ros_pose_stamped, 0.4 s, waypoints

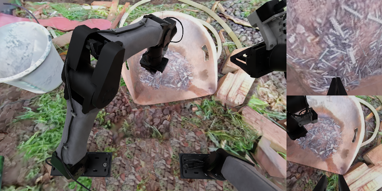R 298 -259 275, 60 28 -75, 41 -91 -1, 19. L 383 -34 55, 1 -3 -100, -45 -90 2, 1. Camera 53 0 590, 37 2 -93, 2 -100 -2
right_pose: {position: {x: 0.2982, y: -0.2587, z: 0.2747}, orientation: {x: -0.915, y: -0.196, z: -0.344, w: 0.080}}
right_gripper: {position: 0.0193}
left_pose: {position: {x: 0.3827, y: -0.0341, z: 0.0552}, orientation: {x: 0.973, y: -0.229, z: 0.010, w: 0.011}}
left_gripper: {position: 0.0012}

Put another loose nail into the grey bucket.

right_pose: {position: {x: 0.2988, y: -0.2582, z: 0.2745}, orientation: {x: -0.914, y: -0.197, z: -0.346, w: 0.082}}
right_gripper: {position: 0.0197}
left_pose: {position: {x: 0.3806, y: -0.0282, z: 0.0852}, orientation: {x: 0.974, y: -0.227, z: 0.017, w: 0.005}}
left_gripper: {position: 0.0000}
